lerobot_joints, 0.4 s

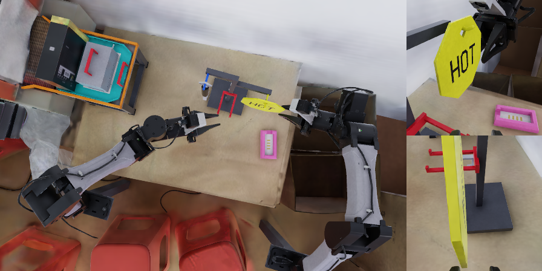R joints 9 130 117 -54 -57 -65, 478 -176 174, 7 87 -49, 100 -8 1, 22. L joints -37 108 61 41 26 2, 388 21 214, 45 -88 -11, -89 -46 0, 23. Camera 290 26 1010, 6 2 -100, 28 -96 0
{"right_j1.pos": 9.5, "right_j2.pos": 130.0, "right_j3.pos": 116.9, "right_j4.pos": -54.3, "right_j5.pos": -56.8, "right_j6.pos": -65.1, "right_grip.pos": 24, "left_j1.pos": -36.6, "left_j2.pos": 107.7, "left_j3.pos": 61.5, "left_j4.pos": 40.5, "left_j5.pos": 25.8, "left_j6.pos": 2.1, "left_grip.pos": 25}

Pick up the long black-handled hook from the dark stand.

{"right_j1.pos": 7.8, "right_j2.pos": 125.6, "right_j3.pos": 113.7, "right_j4.pos": -54.1, "right_j5.pos": -57.0, "right_j6.pos": -65.1, "right_grip.pos": 23, "left_j1.pos": -36.6, "left_j2.pos": 107.7, "left_j3.pos": 61.5, "left_j4.pos": 40.5, "left_j5.pos": 25.8, "left_j6.pos": 2.1, "left_grip.pos": 26}
